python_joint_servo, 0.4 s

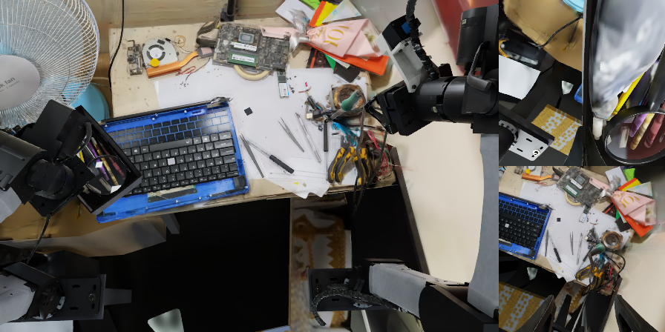R joints -2 78 100 -85 -15 -28, 278 -278 322, 44 24 -87, 49 -87 0, 59. L joints -25 69 55 -71 -7 -67, 188 246 137, 14 8 -99, 67 -74 3, 2. Camera -5 -8 875, 30 -9 -95, -3 -100 9
right.servo_j([-0.043, 1.364, 1.739, -1.490, -0.263, -0.492])
right.gripper.move(0.059)
left.servo_j([-0.436, 1.201, 0.963, -1.246, -0.129, -1.170])
left.gripper.move(0.002)

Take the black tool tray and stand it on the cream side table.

right.servo_j([0.074, 1.422, 1.762, -1.532, -0.392, -0.747])
right.gripper.move(0.046)
left.servo_j([-0.556, 1.336, 1.116, -1.209, -0.077, -0.893])
left.gripper.move(0.000)
